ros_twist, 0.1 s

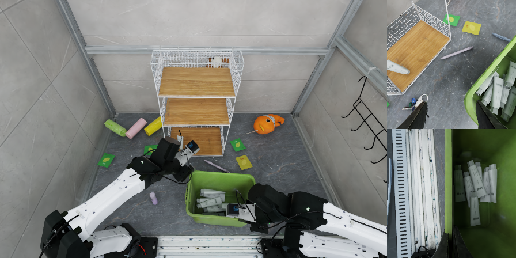R 70 -105 160, 11 50 -86, 99 -8 8, 3. L 262 86 203, 48 -50 -72, -78 -62 -8, 59. Camera -129 59 883, 65 1 -76, 1 -100 0

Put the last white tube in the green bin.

right_twist: {linear: {x: 0.000, y: 0.000, z: 0.000}, angular: {x: 0.00, y: 0.00, z: 0.00}}
right_gripper: {position: 0.000}
left_twist: {linear: {x: 0.116, y: 0.063, z: -0.054}, angular: {x: -0.28, y: -0.29, z: 0.65}}
left_gripper: {position: 0.060}
